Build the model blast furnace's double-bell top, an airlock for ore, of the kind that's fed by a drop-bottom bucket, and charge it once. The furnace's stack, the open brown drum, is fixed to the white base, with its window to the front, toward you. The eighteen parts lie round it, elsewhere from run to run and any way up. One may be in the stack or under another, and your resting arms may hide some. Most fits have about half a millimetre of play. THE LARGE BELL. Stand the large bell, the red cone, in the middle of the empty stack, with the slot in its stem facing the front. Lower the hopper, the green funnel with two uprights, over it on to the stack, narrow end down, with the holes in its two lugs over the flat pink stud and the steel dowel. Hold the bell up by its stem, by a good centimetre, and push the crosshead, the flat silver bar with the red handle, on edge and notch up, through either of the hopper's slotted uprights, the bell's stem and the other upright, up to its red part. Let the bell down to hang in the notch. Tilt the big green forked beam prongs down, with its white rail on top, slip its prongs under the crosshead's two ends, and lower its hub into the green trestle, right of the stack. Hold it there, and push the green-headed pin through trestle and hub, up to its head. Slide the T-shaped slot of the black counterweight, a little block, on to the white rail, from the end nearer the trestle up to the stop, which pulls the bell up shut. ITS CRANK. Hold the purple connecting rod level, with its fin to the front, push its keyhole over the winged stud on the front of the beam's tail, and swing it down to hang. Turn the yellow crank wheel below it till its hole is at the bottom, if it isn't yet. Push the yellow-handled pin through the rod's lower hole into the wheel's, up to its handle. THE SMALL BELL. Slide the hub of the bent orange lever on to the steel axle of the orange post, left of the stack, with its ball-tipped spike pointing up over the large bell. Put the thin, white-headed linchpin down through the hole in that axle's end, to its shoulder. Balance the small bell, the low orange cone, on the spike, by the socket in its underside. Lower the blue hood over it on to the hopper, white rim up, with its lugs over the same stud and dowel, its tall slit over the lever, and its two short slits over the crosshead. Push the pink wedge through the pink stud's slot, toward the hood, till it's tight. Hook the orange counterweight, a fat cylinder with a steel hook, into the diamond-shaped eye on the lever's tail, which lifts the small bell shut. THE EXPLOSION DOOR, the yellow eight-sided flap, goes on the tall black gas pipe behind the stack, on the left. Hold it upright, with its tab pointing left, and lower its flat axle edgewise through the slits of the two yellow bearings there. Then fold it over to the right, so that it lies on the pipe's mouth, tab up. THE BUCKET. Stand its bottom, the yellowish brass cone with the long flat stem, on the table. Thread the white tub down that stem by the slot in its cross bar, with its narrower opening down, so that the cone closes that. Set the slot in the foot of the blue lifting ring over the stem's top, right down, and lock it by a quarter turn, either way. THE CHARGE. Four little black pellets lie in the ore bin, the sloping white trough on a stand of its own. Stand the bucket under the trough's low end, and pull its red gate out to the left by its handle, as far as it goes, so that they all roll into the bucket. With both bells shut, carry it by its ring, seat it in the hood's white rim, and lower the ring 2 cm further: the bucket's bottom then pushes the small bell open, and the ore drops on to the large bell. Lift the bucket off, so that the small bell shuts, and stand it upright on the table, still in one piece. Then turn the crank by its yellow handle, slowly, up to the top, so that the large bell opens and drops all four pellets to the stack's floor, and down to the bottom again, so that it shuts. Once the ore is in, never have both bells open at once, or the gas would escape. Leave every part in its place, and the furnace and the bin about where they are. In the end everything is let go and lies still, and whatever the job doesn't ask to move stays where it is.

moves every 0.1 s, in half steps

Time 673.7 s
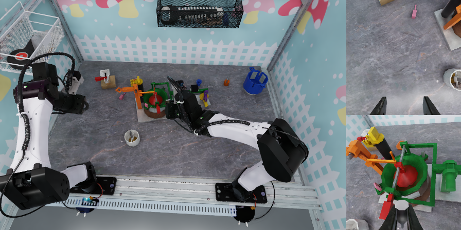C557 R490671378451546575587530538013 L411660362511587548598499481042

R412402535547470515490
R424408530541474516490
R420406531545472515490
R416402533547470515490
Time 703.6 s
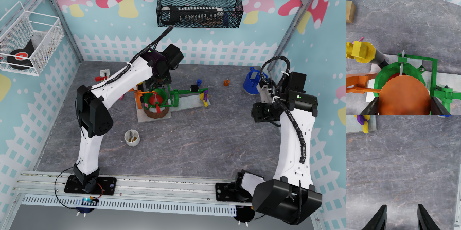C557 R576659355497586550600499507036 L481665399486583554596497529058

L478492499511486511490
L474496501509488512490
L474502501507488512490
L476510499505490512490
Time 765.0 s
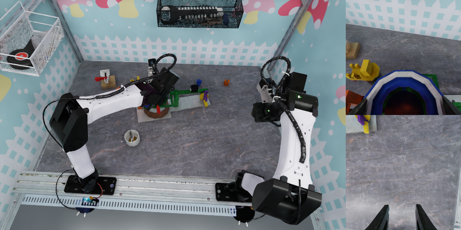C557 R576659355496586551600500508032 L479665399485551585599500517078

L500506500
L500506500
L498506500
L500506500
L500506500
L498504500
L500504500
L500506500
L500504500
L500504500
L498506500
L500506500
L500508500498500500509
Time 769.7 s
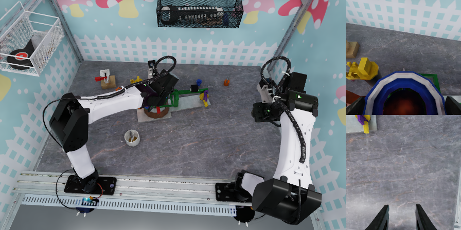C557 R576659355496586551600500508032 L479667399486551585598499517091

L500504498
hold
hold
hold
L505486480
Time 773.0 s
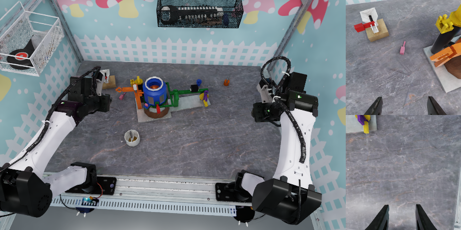C557 R576659355496586551600500508032 L426670380511569571598502482051

L478550529494542496495
L492558539496544496495
L500554540498540494495
L513556547502534494495
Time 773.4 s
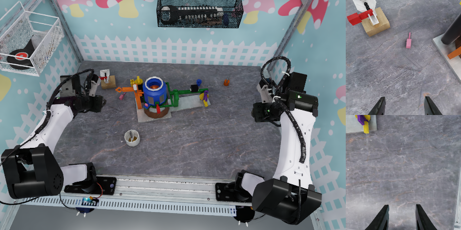C557 R576659355496586551600500508032 L419680384519574564596501471044

L527554557506528494495
L531554560508522494495
L534556564508516496495
L540554568510514495495
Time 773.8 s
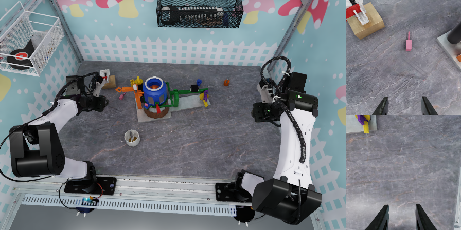C557 R576659355496586551600500508032 L420689392523575562594500465037

L544550568510512495495
L533534550510508495500
L525526545510504495500
L522520541510504493500
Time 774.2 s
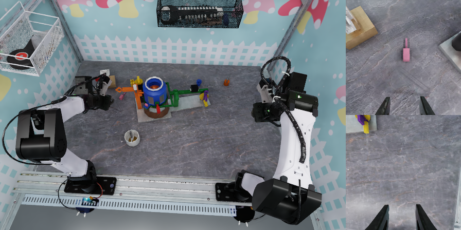C557 R576659355496586551600500508032 L423696399525574563593501463034

L526528539506504494500
L526528535504504494500
L524516529506504494500
L522508529506504496500
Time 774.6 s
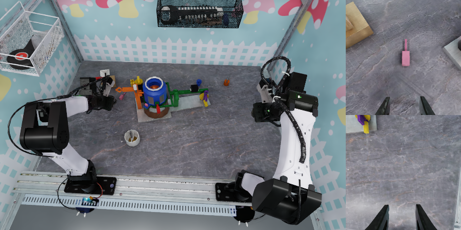C557 R576659355496586551600500508032 L425701402525574562593500463034

L520504529508504496500
L522508529506504496500
L522508529506504494500
L522504527506504494500
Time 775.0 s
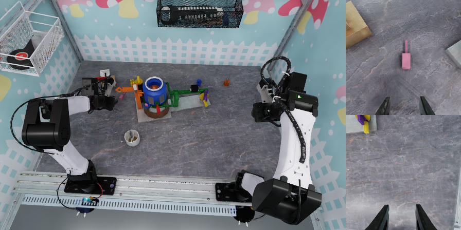C557 R576659355496586551600500508032 L425703403524574562593501463034

L522502527506504494500
L522502527506504494500
L519500525506506496500
L519498521506506496500
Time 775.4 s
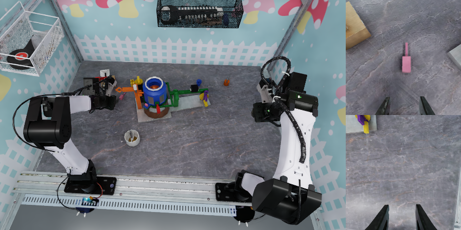C557 R576659355496586551600500508032 L426704405524574562593500463034

L517496517506506496500
L517496517506506496500
L517496515506506496500
L517498515504506496500
L517498515504506496500
L517498515504506494500
L519498513504506496500
L519500513504506496500
L519498513504506494500
L517498513504506494500
L517498513504506494500
L517498513504506494500
L517498513504506494500
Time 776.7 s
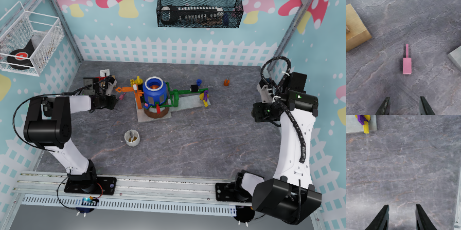C557 R576659355496586551600500508032 L426703405524574563593501463034

L519498513504506494500
L517498511504506496500
L515498509504504496500
L512496507
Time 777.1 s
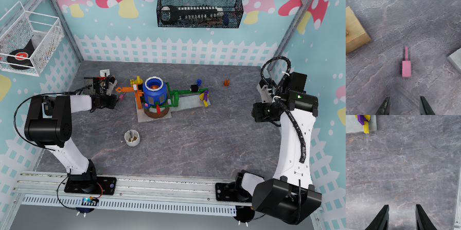C557 R576659355496586551600500508032 L426703406525573564593501462034

L512498505
L512500503
L512500503
L512500503
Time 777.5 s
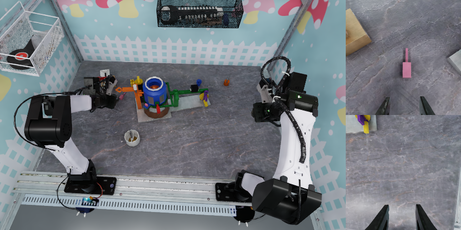C557 R576659355496586551600500508032 L427703407525573564593501462034

L512500501
L512500501
L512500501
L512500501
L512500501
L510500501
L506502502
hold
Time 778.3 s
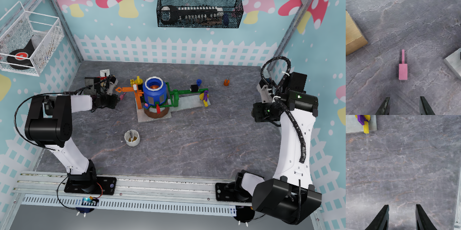C557 R576659355496586551600500508032 L428703407527572564592500461034

hold
hold
hold
L505514514
L507524526500502500500
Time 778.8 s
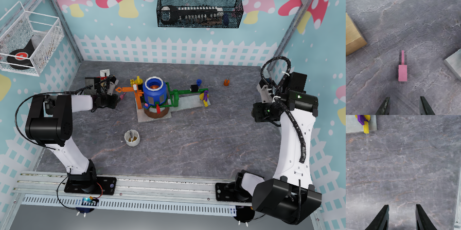C557 R576659355496586551600500508032 L428704408528572564592499461034

L510528531
L508522530
L507512526
L505508524
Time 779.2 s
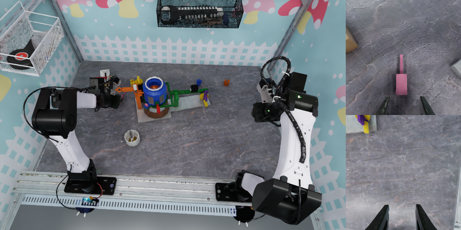C557 R576659355496586551600500508032 L430709412529573563592499460034

L503504518
L501506516
L501506516
L501508516
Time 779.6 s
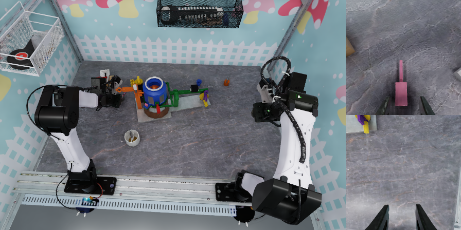C557 R576659355496586551600500508032 L431711414529572563591498460034

L501510516
L499508512
L498504508
L496500504
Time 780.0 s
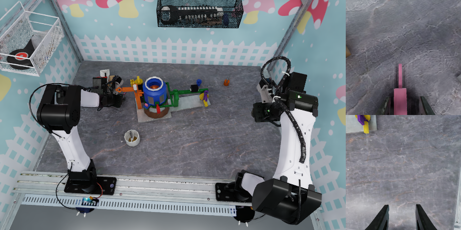C557 R576659355496586551600500508032 L432712415530572563591498459034

L494500504
L494500504
L494500504
L494500502
L494500502
L494502502
L494502502
L494502502
L494502502
L494502502
L494500502
L496500502
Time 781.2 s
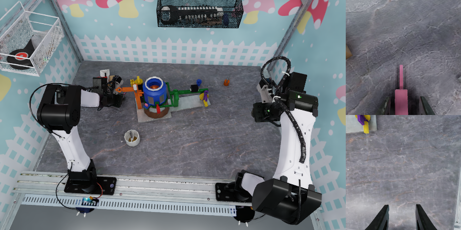C557 R576659355496586551600500508032 L432712415529572563592499460034

L496500502
hold
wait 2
L498500500500500500466
L498500500500500500466
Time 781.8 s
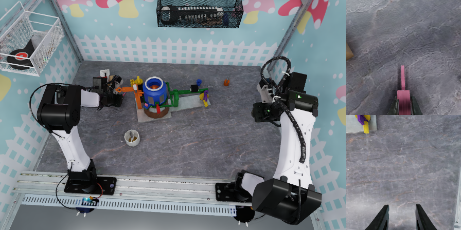C557 R576659355496586551600500508032 L431712416528572564592499460013

L498500498500500500486
L498502498498500500488
L498502498498500500488
L498502498498500500488
hold
L498502496
L498502496
L498502496
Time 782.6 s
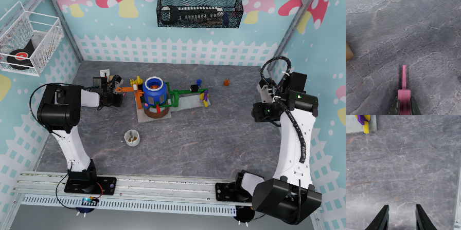C557 R576659355496586551600500508032 L431712416528572564592499460012

hold
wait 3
R474508507506486492500 L502476500
R449516515511474483500 L502452500
R433520518515466479500 L501428512
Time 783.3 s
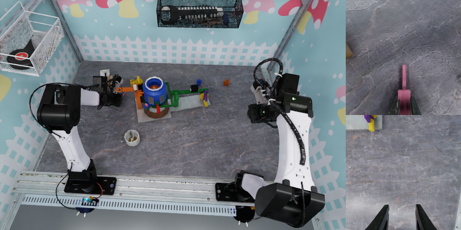C557 R571661355494586551598496518032 L431711416528574562592498460012

R439514522519468477500 L501402526
R459506524519478479500 L502402532
R465506526519480481500 L502410530
R465506526517480481500 L501420524
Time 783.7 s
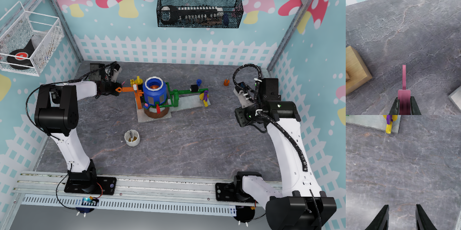C557 R562665356493583555593485534032 L432697423528571564592499460012

R459508524517478481500 L501418526
R473502520515484485500 L501440516
R473502520515484485500 L501444512
R469502522517482485500 L500448508492500500490
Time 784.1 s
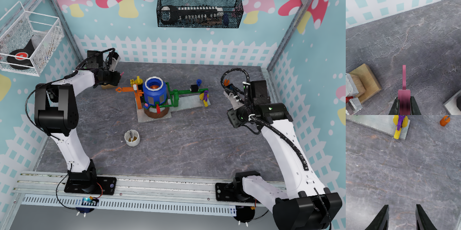C557 R556667358492581558588478543032 L432685428528571565592500460012

R455506523519476483500 L501430516
R467504518515482487500 L501448514
R471500520517482485500 L500456504494500500490
R467500522517482485500 L500462498490500501490
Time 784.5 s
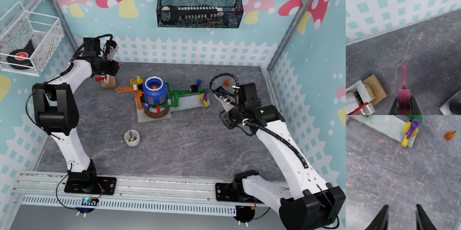C557 R550669359490578561580470552032 L432673432528570566592500460012

R455506523517474483500 L500442502492500500490
R467506520513482487500 L500450502
R467508522515482485500 L500448494494500500490
R463508522517480483500 L499452488490500501490
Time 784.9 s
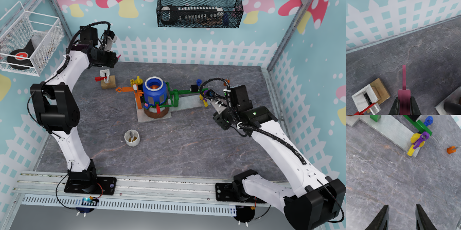C557 R544671360487576564571462559032 L432661433528570566592500460012

R451510523517474481500 L499434488492500500490
R467506522513482487500 L499452488494500500490
R467504524515482487500 L499456478492500500490
R461506522517480485500 L498458472488500501490
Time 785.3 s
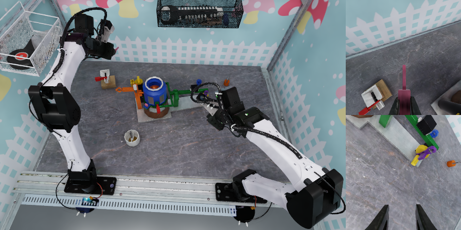C557 R539673362485573566561455565032 L432650432528570566592500460012

R449510521517474483500 L498438470490500501490
R463508518513480487500 L499452476494500500490
R465504522515480487500 L498460464492500500490
R459504522517478485500 L497466456488500499490
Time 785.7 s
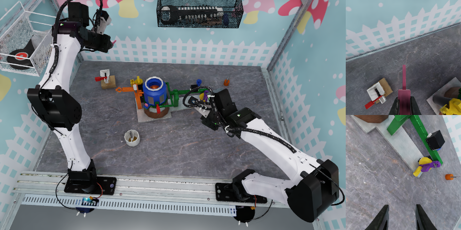C557 R533675364481571567550448569032 L432639429528570565592500460012

R447510521517474483500 L499446450492500500490
R461510516513480487500 L500456464
R461506518515480487500 L505466454492502500490
R457504520517478487500 L509474443488502501490
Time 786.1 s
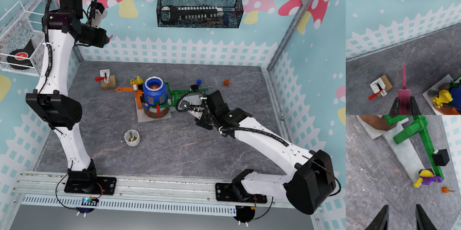C557 R527678365478570568537441572032 L432629423528570566592500460012

R445510521517472483500 L512462435490502501490
R443512521517470483500 L528466428492504500490
R443512521519470483500 L544480423490506501490
R443508521519470483500 L552492421488508501490
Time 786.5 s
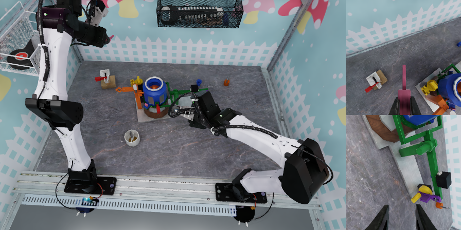C557 R519681367473568568521435573032 L437624415530572563590499457012

R443508521519470483500 L551486413492506500490
R445508521519472483500 L549480409496506500490
R445502521519472485500 L547482409498504500490
R457494518518480491500 L531486438
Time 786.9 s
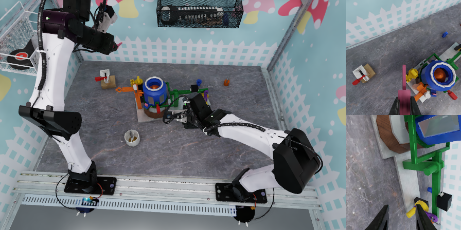C557 R513685369470568567504431572032 L446622402534574559587498452012

R459490518516480493500 L525492440500502500490
R457488518518480493500 L524498437498502502490
R449490519516478491500 L532500424498504502490
R455486515514482495500 L527492438
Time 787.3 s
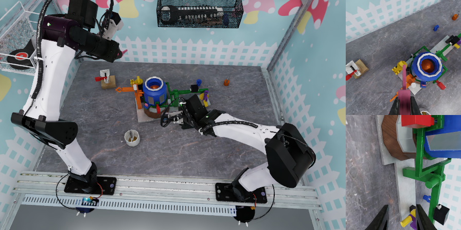C557 R509688371468567567493428569032 L452622392536575556585498448012

R457482516514484497500 L518492435502502500490
R457482516514484497500 L514500431500502500490
R453486517514480495500 L517508419500504502490
R461486514512484497500 L515502439
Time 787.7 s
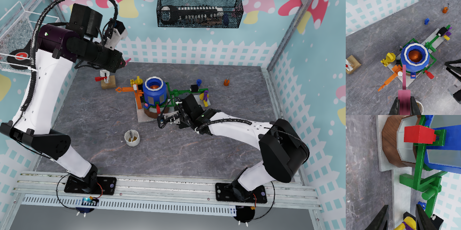C557 R506688372466566567485426566032 L456622380537576553583498444012

R463486512512484497500 L511516447504502500490
R459486512512484497500 L511538455502500500490
R457486510512484499500 L514548461
R459486510510486499500 L515550479
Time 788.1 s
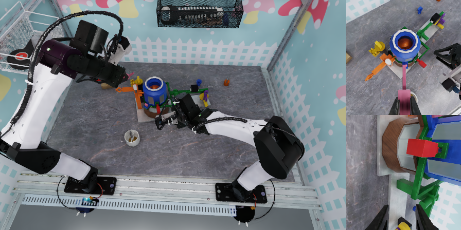C557 R503689374464565567479425562032 L458629371538578549581498442012

R465486510510488501500 L512554499510498495490
R465484510508488502500 L510564507510498495490
R468484508508490502500 L511566513510498495490
R470484506508490502500 L511564517514498493490
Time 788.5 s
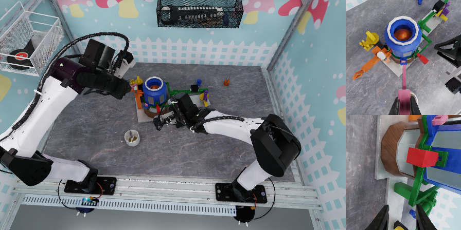C557 R501689374463565566475424560032 L459643370537580548581498442012

R472484504506492504500 L509568518514498493490
R476486505506494504500 L509540514514498493490
R478486505504494504500 L507538512514498493490
R478486505504496504500 L505544510514498491490
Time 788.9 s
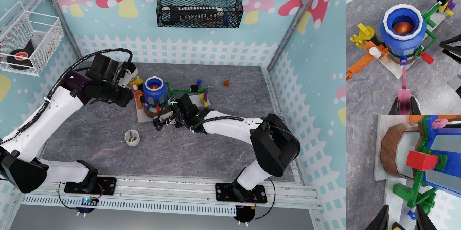C557 R501689375462565566474424559032 L459654370537579549581498442012

R478486503504496504500 L500568502512498493490
R480486503504496504500 L500548504510498495490
R482488503504496504500 L502546508512498493490
R482488503504498504500 L504544508514498493490
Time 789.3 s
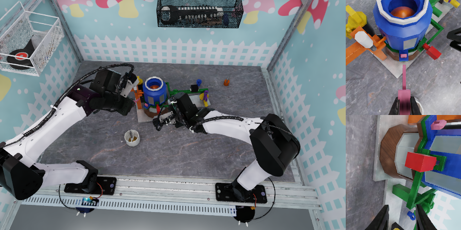C557 R501689375462564566474424559032 L459665369537579550581498442012

R482488503504498504500 L500558502510498495490
R482488503504498504500 L500542504510498495490
R482488503504498504500 L507530512510498493490
R482488505504498504500 L509522516512498493490
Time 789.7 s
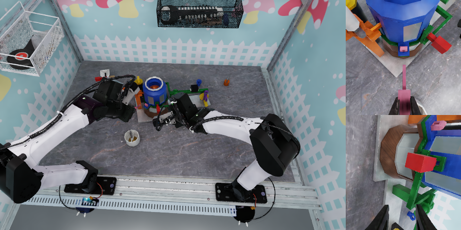C557 R500689375462564566473424559032 L459674369537578550581499442012

R482488505504498504500 L509524514510498493490
R486488505504498504500 L507524512508498496490
R488488505 L507516510506498496490
R488488505 L507514512506498498490
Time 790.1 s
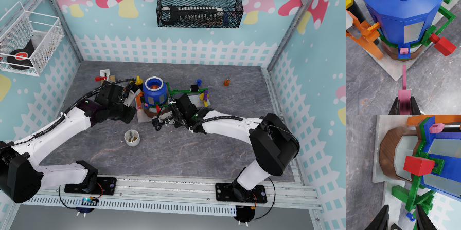C557 R500689375461564566473423558032 L459677370538577552581499442012

R488490505 L509514512
R488490505 L509520512
R488490503 L509520512
R490490503 L507518512
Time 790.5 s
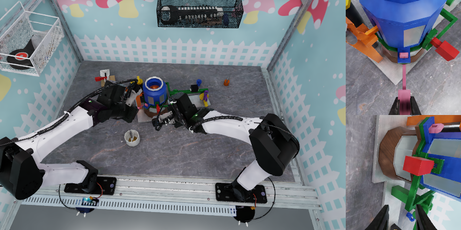C557 R500689375461564566474423558032 L461678372538576552581499442012

R490490503 L507516510
R490490503 L504512506
R490490503 L502510502
R490490503 L500510500
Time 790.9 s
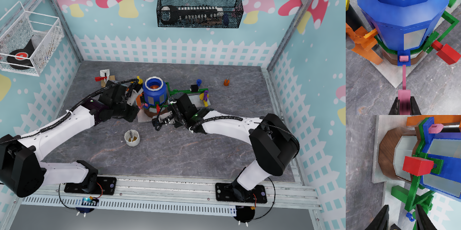C557 R499689375461564567474423558032 L461679373538576552581499442012

R490490503 L498510500
R492492504 L498510500
R496496502 L498510498
R498498502 L498510498
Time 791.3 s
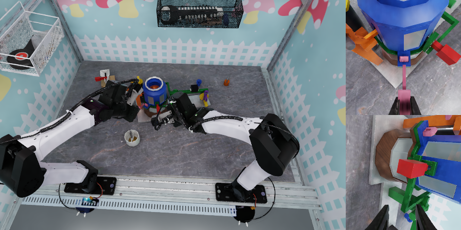C557 R498688375460562567474422557032 L462679373539576553581499442012

L498510498
L498510498
L498510498
L498508498
hold
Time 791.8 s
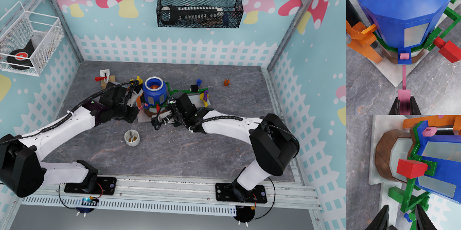C557 R498687375460562567474422557032 L461681373538576552582499442012

hold
L502496502
hold
hold
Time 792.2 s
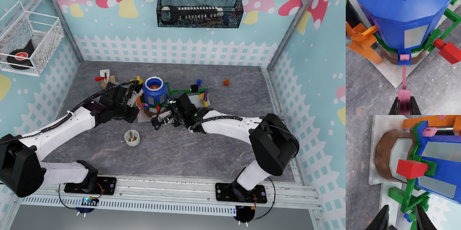C557 R498688375460562567474422557032 L461680373538576553582499443012

hold
hold
L500504500
L502510502
L504512504
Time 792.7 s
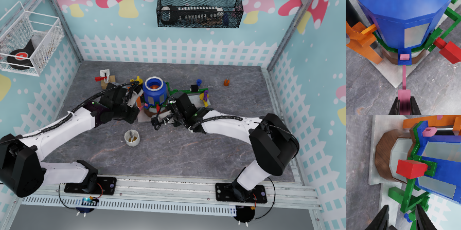C557 R498688375460562567474422557032 L461681373538576553582499443012

L504514506498498502490
L506516508
L504518508
L502512506
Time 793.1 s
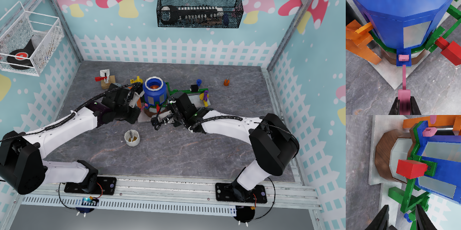C557 R498688375460562567474422557032 L462683374537576553582499443012

L500508504
L500506502
L500506502
L500506500
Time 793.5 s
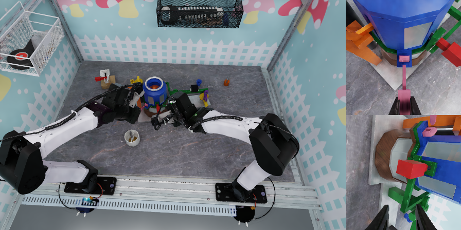C557 R498688375460562567474422557032 L462683374537576553582500443012

L500506500
L500506500
L500506500
L500506500
L500506500
L500504500
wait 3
L500506504
L502510508
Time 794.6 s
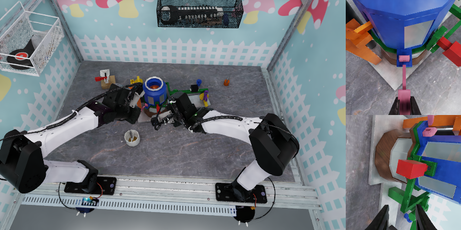C557 R498688375460562567474422557032 L462684374537577553582500443012

L503512510
L500508508
L498502504
hold
